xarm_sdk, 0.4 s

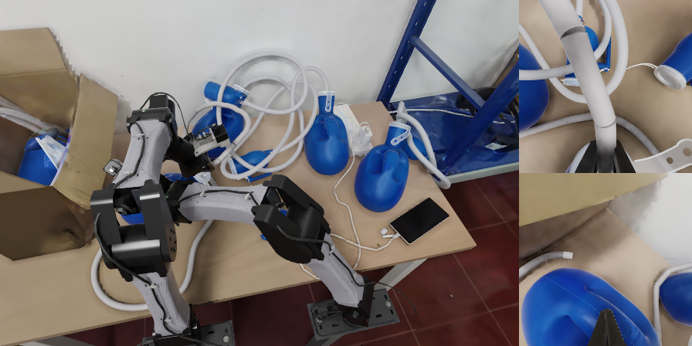R 381 271 148, 77 36 -52, 59 -72 37, 0. L 394 96 163, 17 -51 -84, -97 -21 -7, 15. Camera -117 56 793, 59 -11 -80, -19 -98 0
right.set_servo_cartesian([381.3, 271.4, 148.4, 144.1, -50.3, 68.4])
right.set_gripper_position(0)
left.set_servo_cartesian([394.4, 96.3, 162.5, -175.0, -32.5, -80.5])
left.set_gripper_position(135)

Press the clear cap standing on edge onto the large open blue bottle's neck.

right.set_servo_cartesian([385.0, 266.8, 156.9, 144.5, -51.1, 67.3])
left.set_servo_cartesian([391.7, 97.1, 159.6, -176.4, -31.3, -79.3])
left.set_gripper_position(0)
